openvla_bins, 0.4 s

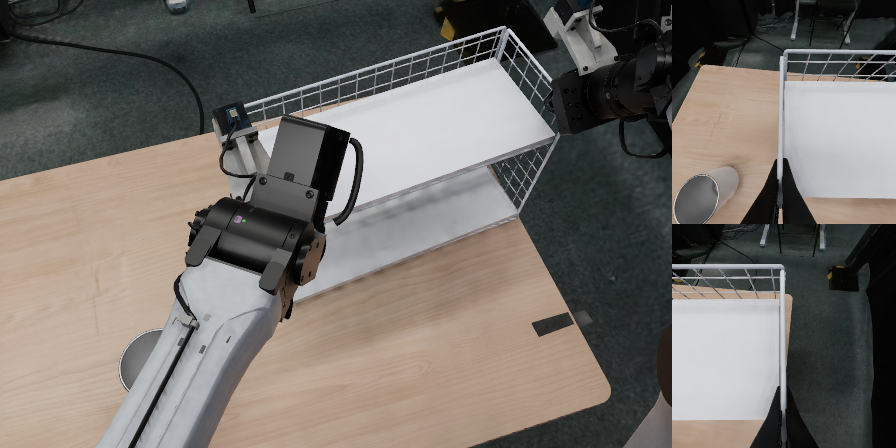R 271 -151 734, -26 -8 96, 92 -33 22, 4. L -90 -20 653, -29 -19 94, 91 -34 22, 4. Camera 785, 0 -51 -86

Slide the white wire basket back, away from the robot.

127 129 129 127 127 128 116 128 128 128 128 129 127 115
